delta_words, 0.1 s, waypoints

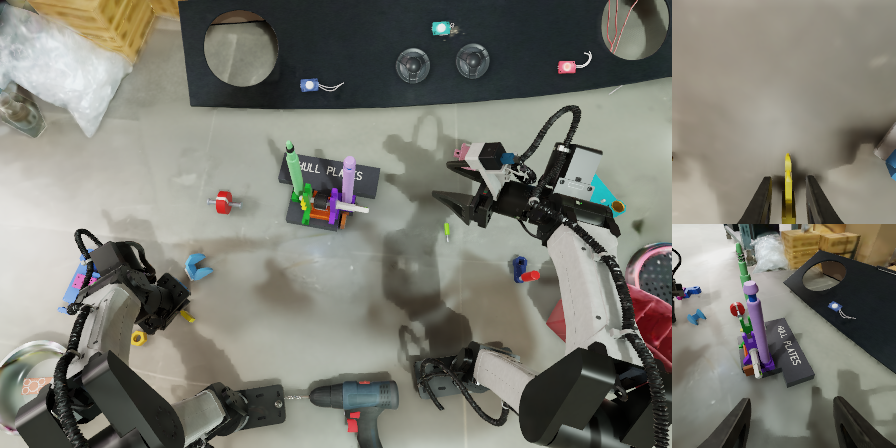R 192 604 275, -82 34 45, 49 1 87, 59. L -335 810 80, -2 100 2, 63 0 77, 25. Camera 829, 0 95 31, 100 0 0

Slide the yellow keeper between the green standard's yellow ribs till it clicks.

R right 0 tipaway 0 open 1 L right 1 down 1 near 1 tipaway 0 close 1
